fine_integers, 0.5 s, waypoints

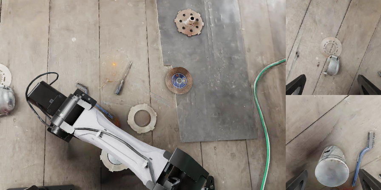R 247 132 66, 10 15 -98, 83 -56 0, 92. L 340 372 188, 38 14 -92, 37 -93 1, 92. Camera 178 21 767, 18 -15 -97, -3 -99 15
24749,13189,6589,-26938,-14208,-2495,9200,34001,37239,18840,-29542,-5701,-6247,9200

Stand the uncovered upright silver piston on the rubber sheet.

24597,13225,4179,-26884,-14183,-2600,9200,34000,37239,18840,-29544,-5699,-6261,9200
